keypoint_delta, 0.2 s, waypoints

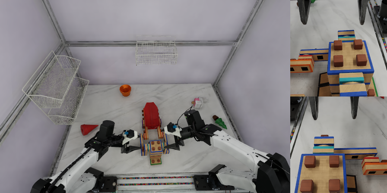R 108 713 313, -87 50 -3, -6 -4 100, 88. L -31 723 296, 93 35 10, 9 4 -100, 55. Camera 878, 0 76 65, 100 0 0

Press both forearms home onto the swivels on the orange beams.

R514489511507496488497506479 L481529523494508498496517490
